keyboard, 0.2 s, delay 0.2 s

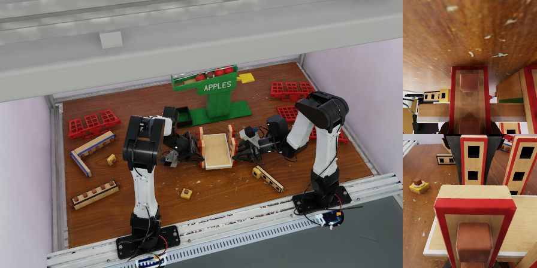R 139 1109 909, -95 28 -10, -11 0 99, 31. L 11 1105 895, 71 70 7, -11 1 99, 31. Camera 1164, 1 74 67, 100 -1 0

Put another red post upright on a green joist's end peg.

R> x31 L> z29
